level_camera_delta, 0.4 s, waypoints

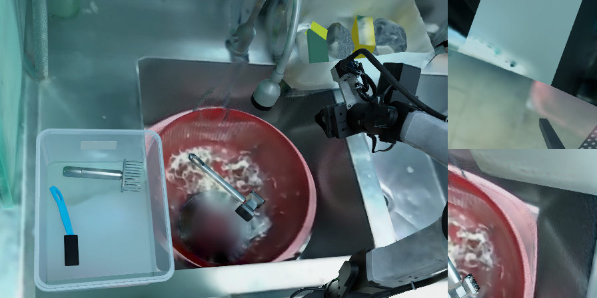R 481 784 547, -11 83 55, 91 -14 39, 64. L -344 554 34, -19 90 39, 87 -3 49, 92. Camera 1175, 26 85 46, 96 -29 0

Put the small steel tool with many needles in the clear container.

R470550480491488492487 L500500500500500500501
